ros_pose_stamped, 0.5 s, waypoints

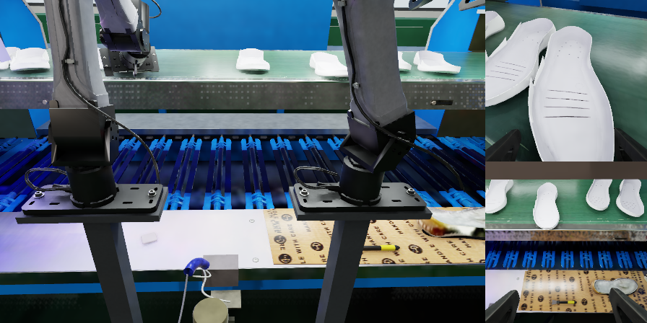R 193 -377 192, 82 2 -57, 2 -100 -1, 92. L 483 285 22, 82 42 -38, 45 -89 0, 92. Camera -418 -6 192, 89 -3 -46, -3 -100 1
right_pose: {position: {x: 0.1929, y: -0.3770, z: 0.1919}, orientation: {x: -0.887, y: -0.004, z: -0.461, w: 0.009}}
right_gripper: {position: 0.0920}
left_pose: {position: {x: 0.4832, y: 0.2850, z: 0.0225}, orientation: {x: -0.809, y: -0.193, z: -0.539, w: 0.131}}
left_gripper: {position: 0.0916}

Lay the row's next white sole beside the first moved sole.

right_pose: {position: {x: 0.1930, y: -0.3768, z: 0.1921}, orientation: {x: -0.887, y: -0.004, z: -0.462, w: 0.010}}
left_pose: {position: {x: 0.4974, y: 0.2880, z: 0.0193}, orientation: {x: -0.810, y: -0.192, z: -0.539, w: 0.130}}
left_gripper: {position: 0.0920}
